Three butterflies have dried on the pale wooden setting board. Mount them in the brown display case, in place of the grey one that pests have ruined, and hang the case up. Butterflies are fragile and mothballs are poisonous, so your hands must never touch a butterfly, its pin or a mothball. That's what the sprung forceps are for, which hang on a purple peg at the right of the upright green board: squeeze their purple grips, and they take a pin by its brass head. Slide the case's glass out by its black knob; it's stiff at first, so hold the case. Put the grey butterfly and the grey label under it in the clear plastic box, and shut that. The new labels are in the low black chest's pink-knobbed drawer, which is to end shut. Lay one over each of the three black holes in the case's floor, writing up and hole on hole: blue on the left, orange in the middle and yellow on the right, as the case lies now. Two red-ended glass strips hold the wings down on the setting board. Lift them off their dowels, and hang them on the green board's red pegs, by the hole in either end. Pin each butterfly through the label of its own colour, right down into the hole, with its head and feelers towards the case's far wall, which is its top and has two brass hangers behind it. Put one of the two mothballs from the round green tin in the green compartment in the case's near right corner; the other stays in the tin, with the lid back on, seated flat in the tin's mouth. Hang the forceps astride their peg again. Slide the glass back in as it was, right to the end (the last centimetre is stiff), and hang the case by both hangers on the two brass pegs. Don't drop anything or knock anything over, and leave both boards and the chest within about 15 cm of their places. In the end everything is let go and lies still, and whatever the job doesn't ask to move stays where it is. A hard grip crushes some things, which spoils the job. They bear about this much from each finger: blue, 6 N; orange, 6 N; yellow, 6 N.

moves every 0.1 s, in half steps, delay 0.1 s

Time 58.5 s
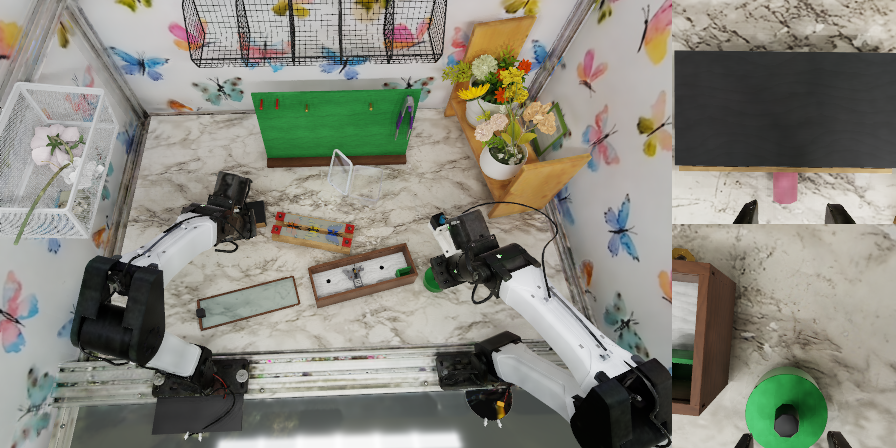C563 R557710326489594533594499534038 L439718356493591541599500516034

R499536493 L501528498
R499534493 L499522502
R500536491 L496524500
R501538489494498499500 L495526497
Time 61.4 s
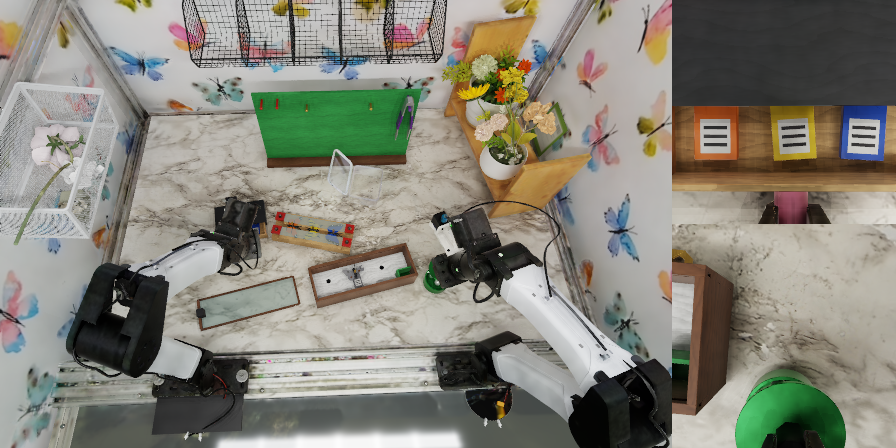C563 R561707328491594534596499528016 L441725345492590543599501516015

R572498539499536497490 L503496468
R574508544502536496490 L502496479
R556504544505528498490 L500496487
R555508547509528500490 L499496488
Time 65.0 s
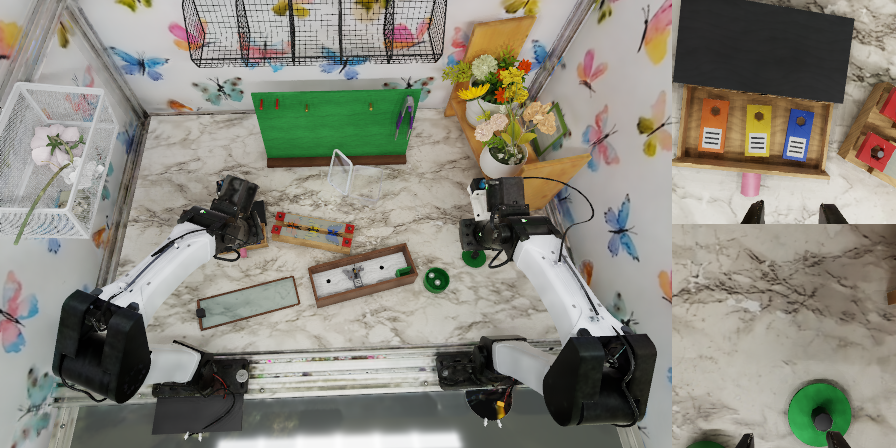C563 R573701346500590543599495510049 L446706347497593538594489532028

R456444561507490495510 L513506513481468484500
R467458548506494496500 L511506510487474487500
R470462547505498498500 L511508510486474488500
R470462552505502498500 L510510507484472487500
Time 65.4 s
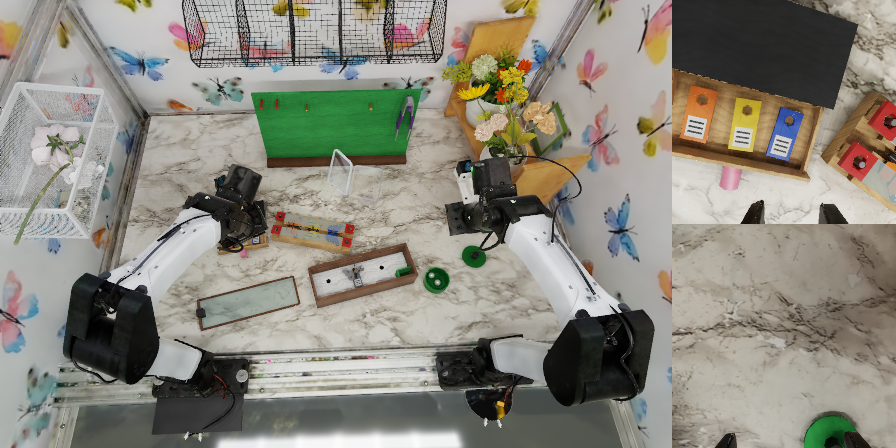C563 R568696353499589545599494514055 L448705349499594534589486543028

R459456569506504501500 L513510515482470487500
R468462555506504501500 L510510512486476488500
R469464554506506501500 L509512509483474489500
R466464555504506500500 L511512510481472488500
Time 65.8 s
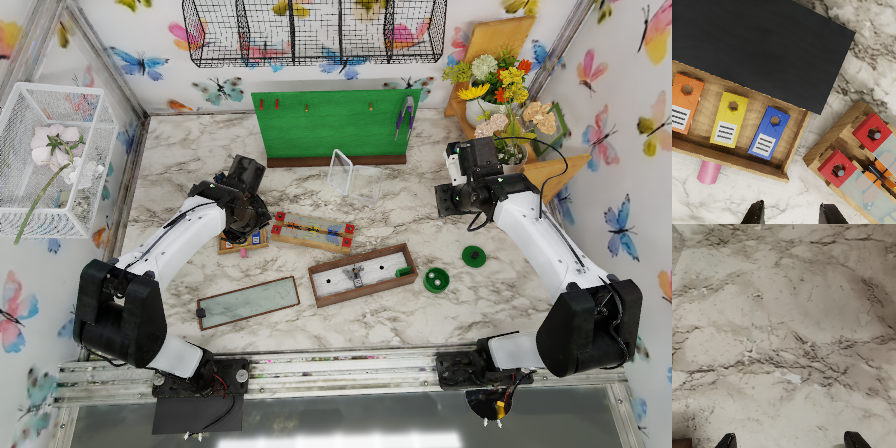C563 R562693362498589546599495513055 L451705352501596529583483553028

R457458568506506501500 L513512513479468487500
R454456573508508502500 L515514514479466487500
R458458571508510502500 L513516509478464487500
R461462563506510501500 L512516508477464488500
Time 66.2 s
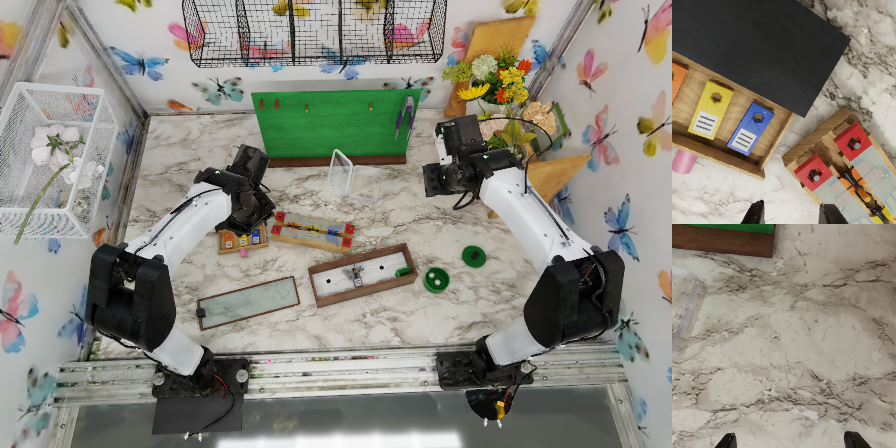C563 R555688374497587549599497510055 L454705355504597523574482565028

R460462563507510499500 L513518509475464487500
R459462564507510499500 L514518512475462487500
R462466557509508500500 L513518509477466488500
R467470553509508500500 L513520506474464489500
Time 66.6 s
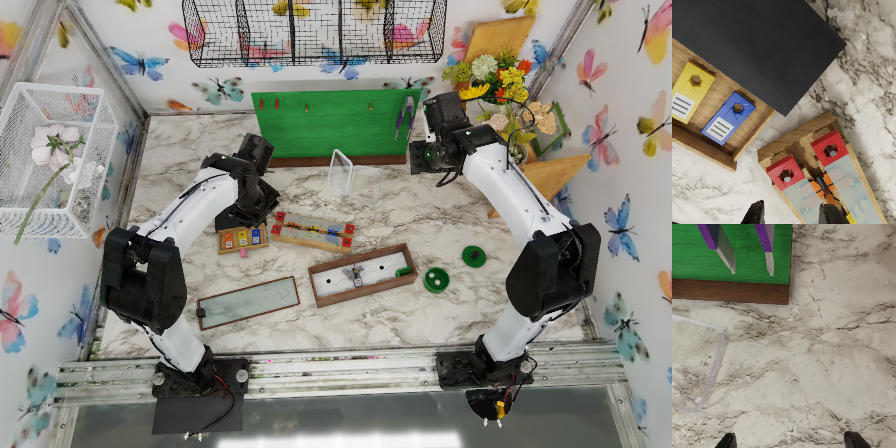C563 R548683386497585553600499507055 L457705359507598517561482577028

R471474544507508499500 L513520504474464489500
R472472542507508499500 L513520506473466491500
R479478528505506498500 L505520498479474494500
R486482520505506498500 L507522499477472493500
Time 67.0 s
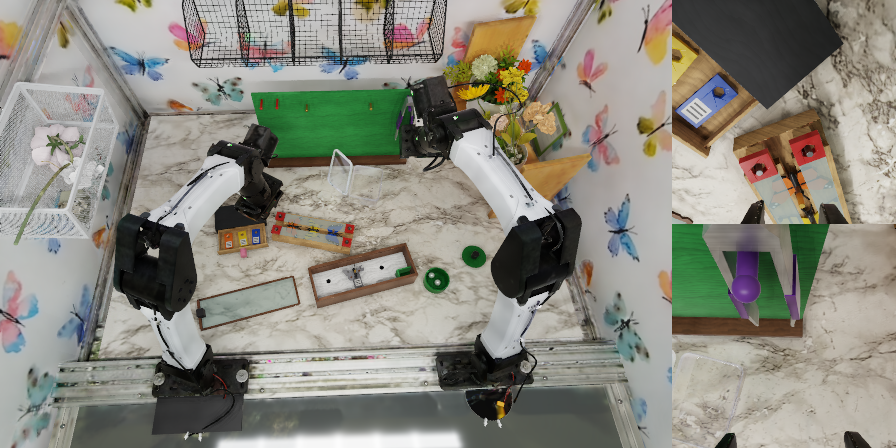C563 R543681393498583555600501503055 L460705362510599511548486587028

R489484517504504497500 L508522502475468492500
R487484518504504497500 L512522508475468492500
R488486514 L509526504474470494500
R493490505 L507526499474472494500
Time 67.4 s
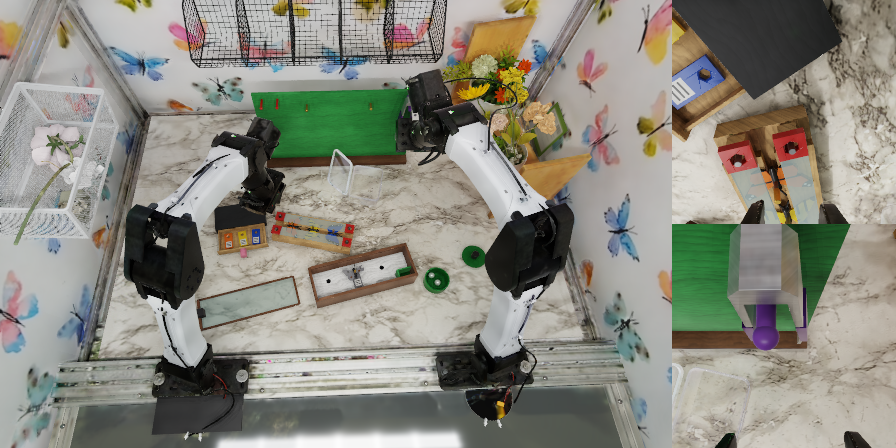C563 R542680395498583556600502502055 L462705365513599506537489592028

R495490502 L505524498476474495500
R496490503 L504524496478476496500
R496488503 L503524495477478497500
R496490503 L503524495479480498500
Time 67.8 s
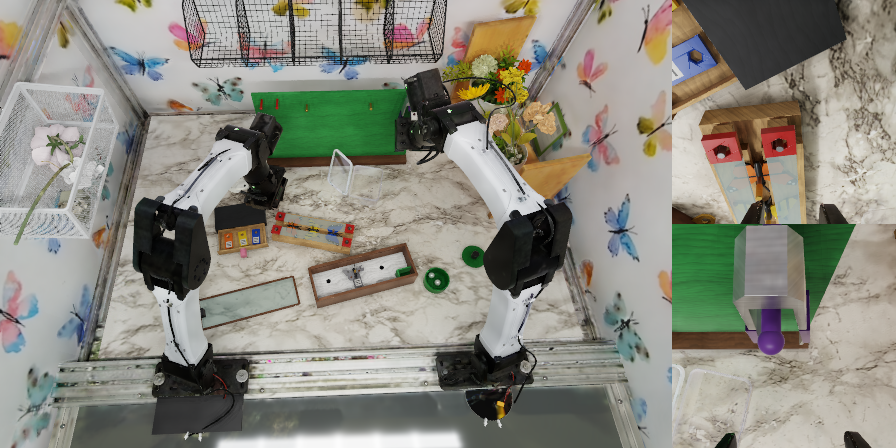C563 R542680395498583556600501501055 L464706367516599503528493596028

R496492503 L499524493480484499500
R497496501 L496524489482488500500
L495522488484492501500
L494522490487494500500
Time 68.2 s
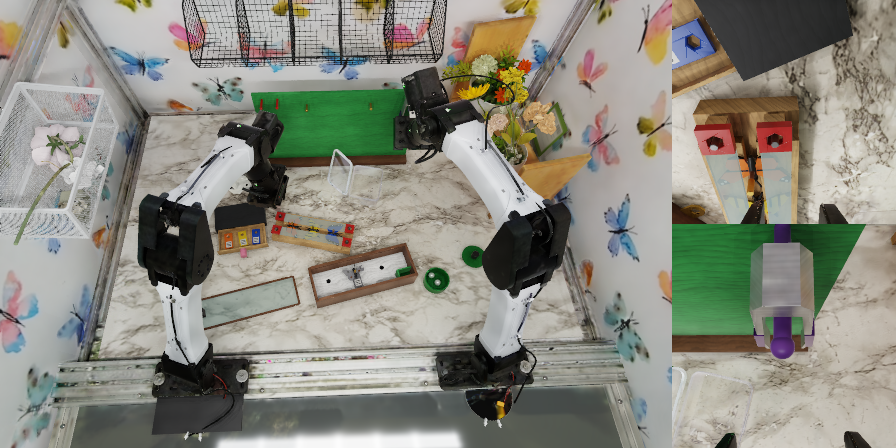C563 R541679395500582557600500501055 L465706367517599501523495597028

L494522490488496501500
L494522490488496501500
L493520492490496502500
L496514494493498501500
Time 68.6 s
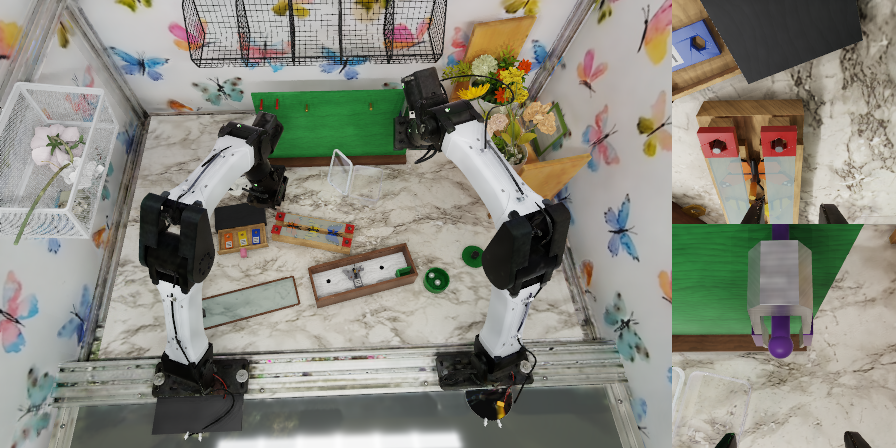C563 R542679395500582557600499501055 L464709366516599497521499598029

L497504496
hold
hold
hold
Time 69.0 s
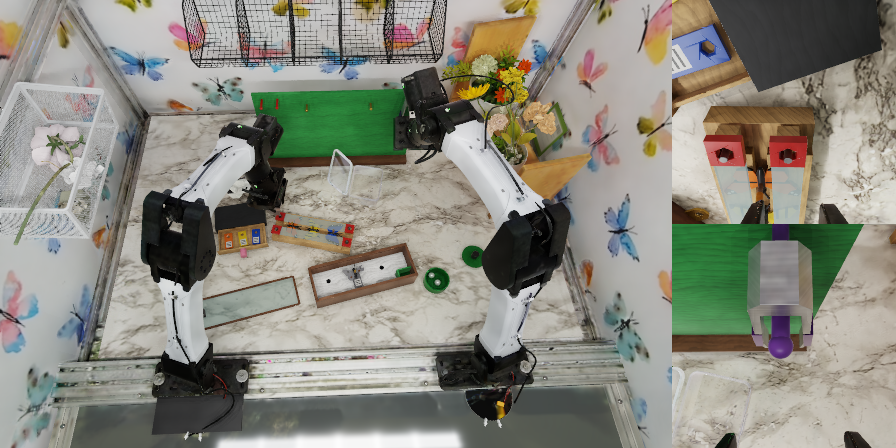C563 R542679395500582557600499501055 L464709366516599496521501598029

hold
R501500516 L504510500
R501502530 L509522500
R500506549 L509536500
R504514551 L508544497502502501500
R504514540497498501500 L506540496
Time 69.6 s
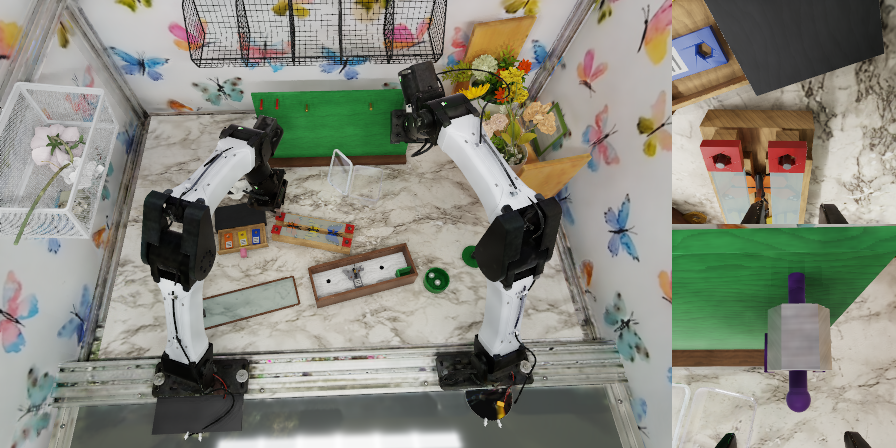C563 R539679403499581558600500501055 L464712366517599496520501598029

R511516532 L507536499
R510514525 L506532501
R507510521 L506528501
R507516517 L505530498
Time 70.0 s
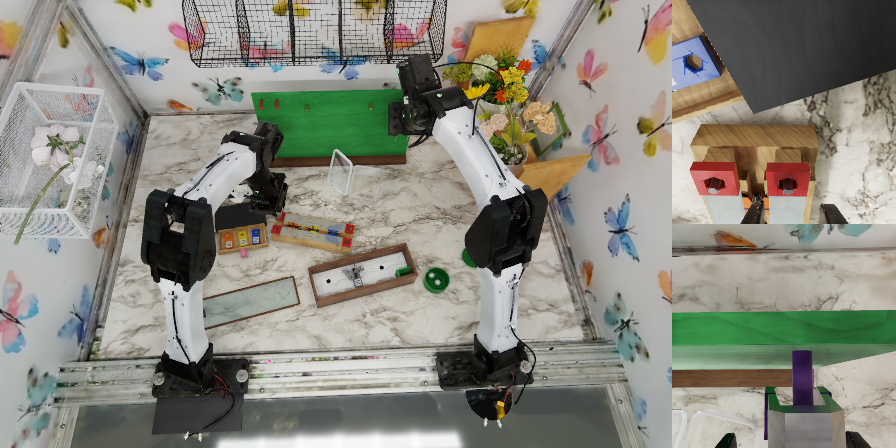C563 R539680408499581558600500501055 L464715366517599497520500598029

R508520511 L505528498
R509520513 L504528496
R511514510 L504524493
R508514511 L504520493
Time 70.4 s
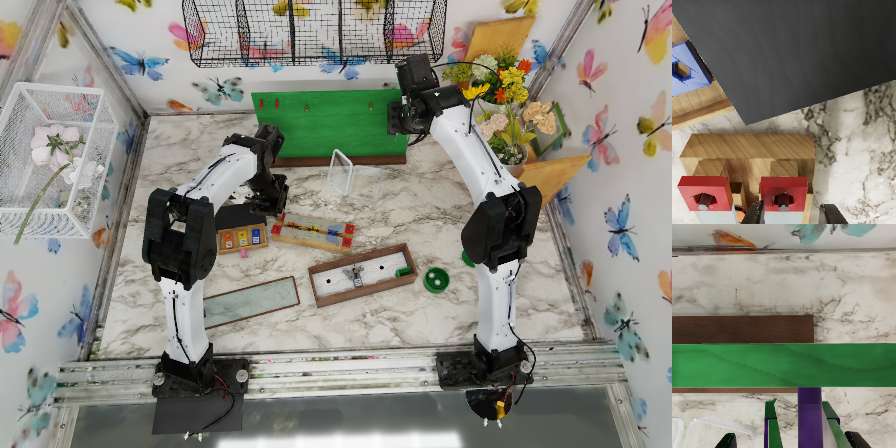C563 R539682409499582557600500501055 L464717366517599497520499598029

R508514511 L504518493
R508516515 L504514496
R506514514 L504516493
R507508513 L504516493
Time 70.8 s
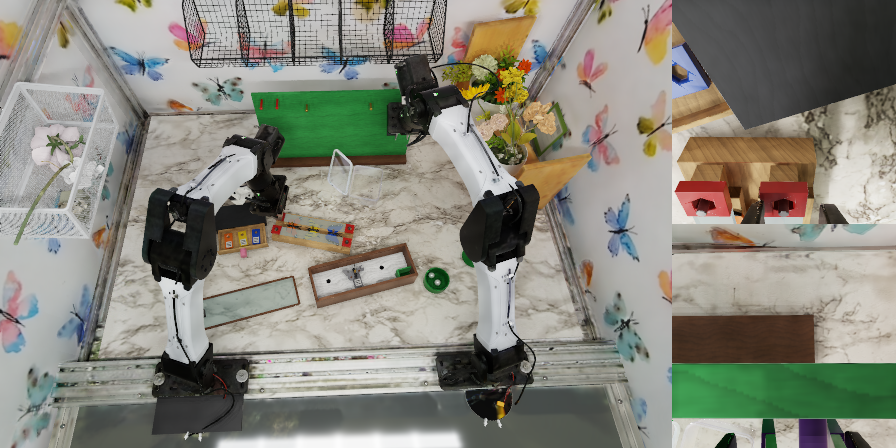C563 R539685410500583556600500501055 L464717366517599497520499598029

R508502511 L504514493
R507498508 L504508497
R507500508
R507500508
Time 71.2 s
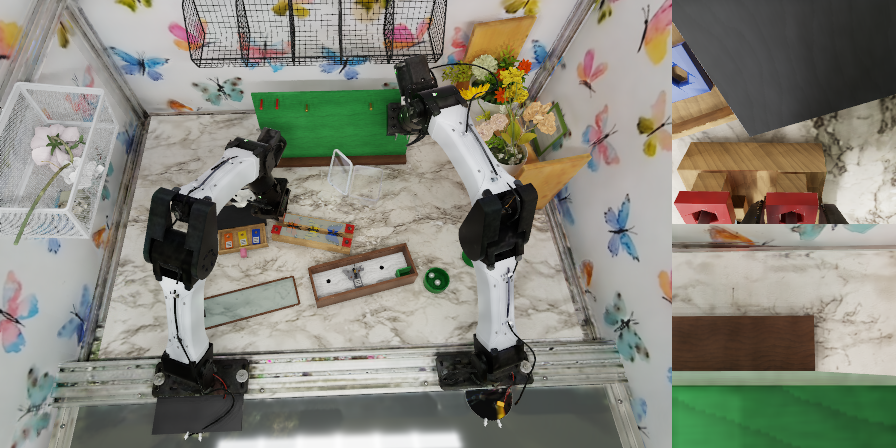C563 R540684410499582557600500501055 L464719366517599497521500598029

R508500506
R504500504
hold
R497502501
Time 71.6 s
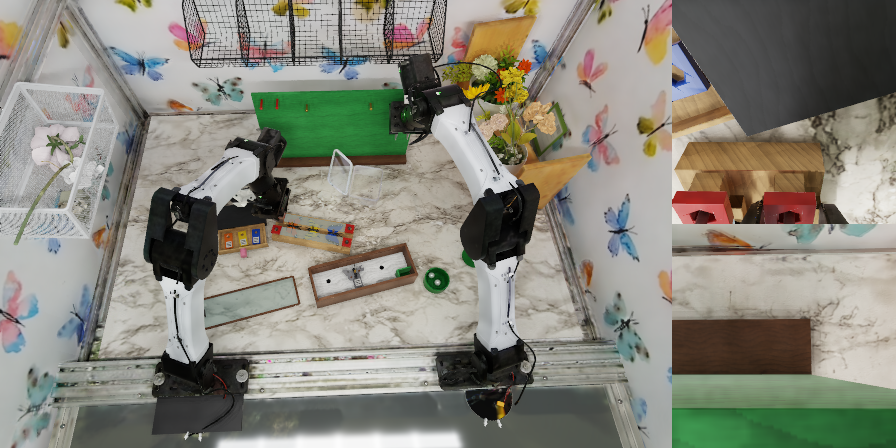C563 R541684411499582557600501501055 L464719366517599497521500598029

R496502498
hold
R498504499
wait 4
R501502498498500499471 L500500500500500500488
R500502500499500497471 L500500500500500500488
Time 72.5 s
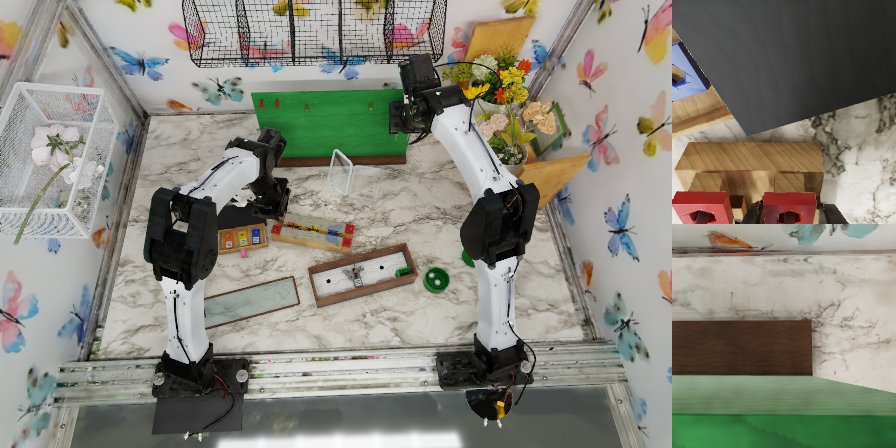C563 R541684411498582557600501502042 L464719366517599497521500598024

R501492498501500498484 L500488500500500500493
R501482498 L499474497498500499495
R501470498 L498456499500500500495
R499460497504500497500 L500438500501500498495
